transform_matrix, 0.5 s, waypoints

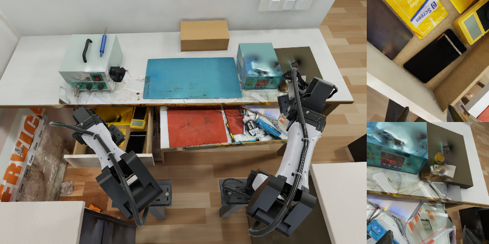R 288 -347 225, 76 -27 -59, -1 -92 40, 68. L 183 308 89, 28 -5 -96, 69 -69 24, 35. Camera -162 43 871, 48 1 -87, -2 -100 -2
right matrix: 0.650 -0.008 0.760 0.288 0.299 -0.916 -0.266 -0.347 0.698 0.400 -0.593 0.225; gripper: 0.068
left matrix: 0.671 0.686 0.281 0.183 0.724 -0.688 -0.050 0.308 0.158 0.237 -0.958 0.089; gripper: 0.035

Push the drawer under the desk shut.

right matrix: 0.649 -0.009 0.760 0.288 0.299 -0.916 -0.266 -0.347 0.699 0.400 -0.593 0.225
left matrix: 0.275 0.948 0.159 0.143 0.961 -0.276 -0.017 0.321 0.028 0.157 -0.987 0.087; gripper: 0.015
